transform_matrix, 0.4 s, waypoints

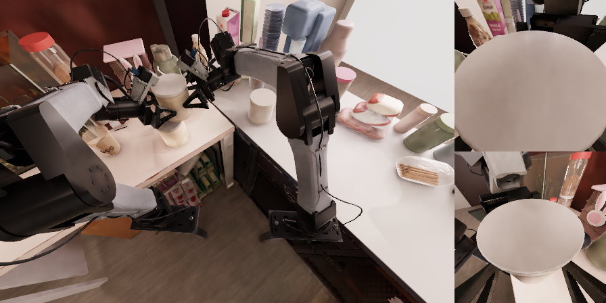R 353 173 203, -27 90 -34, 96 27 -5, 91. L 316 236 192, 61 -62 -49, -71 -71 0, 92. Camera -75 -1 563, 51 5 -86, 6 -100 -3
right matrix: -0.052 0.961 -0.272 0.353 0.343 0.273 0.899 0.173 0.938 -0.046 -0.344 0.203; gripper: 0.091
left matrix: 0.350 -0.707 0.614 0.316 -0.349 -0.707 -0.615 0.236 0.869 0.001 -0.494 0.192; gripper: 0.092

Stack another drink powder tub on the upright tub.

right matrix: 0.054 0.993 0.106 0.382 0.310 -0.118 0.943 0.020 0.949 -0.018 -0.314 0.244; gripper: 0.081
left matrix: 0.120 -0.959 0.258 0.382 -0.419 -0.284 -0.862 0.066 0.900 -0.004 -0.436 0.224; gripper: 0.082
